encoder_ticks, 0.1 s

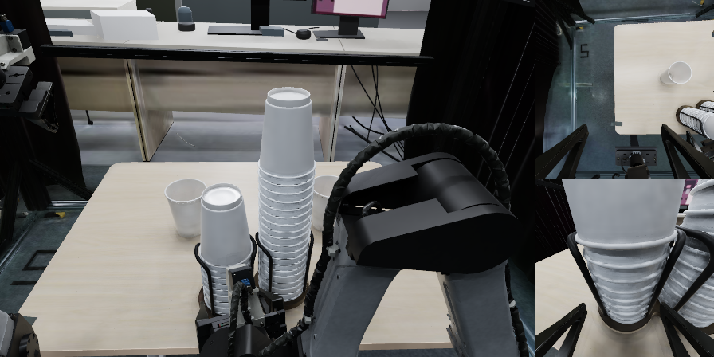R joints 92 116 35 47 70 34, 149 35 54, 93 31 -20, 31 -95 -2, 93. L joints 12 76 98 -84 5 12, 273 352 317, 48 1 -88, -2 -100 -2, 93. Camera -248 -1 553, 84 -4 -54, -3 -100 2
3090,3372,2446,2581,2842,2438,93,2186,2917,3169,1091,2109,2189,93

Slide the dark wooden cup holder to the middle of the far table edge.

3068,3381,2464,2554,2835,2445,93,2186,2917,3169,1091,2109,2189,93
